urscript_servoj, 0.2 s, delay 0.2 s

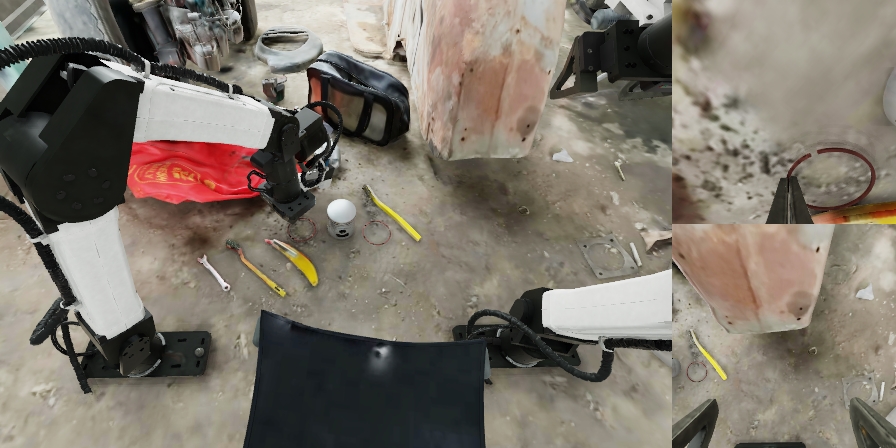R joints -14 77 99 -85 -6 -11, 272 -358 312, 47 0 -88, -2 -100 -1, 93. L joints -40 112 73 -51 2 8, 265 82 18, -2 -4 -100, -73 -68 4, 2. Camera -94 4 560, 53 -2 -84, -2 -100 1
servoj([-0.2444, 1.3435, 1.7214, -1.4757, -0.1107, -0.1934]) # right
rq_move(2) # right
servoj([-0.6903, 1.9580, 1.2796, -0.8882, 0.0396, 0.1347]) # left
rq_move(249) # left

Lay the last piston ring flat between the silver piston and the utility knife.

rq_move(0) # right
servoj([-0.6930, 1.9515, 1.2239, -0.7920, 0.0110, 0.0964]) # left
rq_move(255) # left
